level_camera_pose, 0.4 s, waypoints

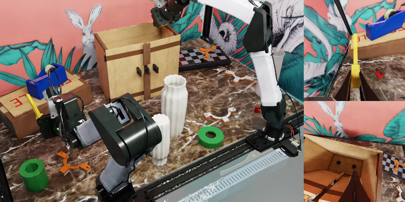R 15 509 1115, -43 71 56, 79 -1 61, 0. L -340 664 740, -75 35 57, 66 32 68, 17. Camera 797, 0 62 78, 100 0 0
R504627529457571556579499561000 L415666435425535557566532568017

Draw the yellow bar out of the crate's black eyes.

L408672429422549539552515584002
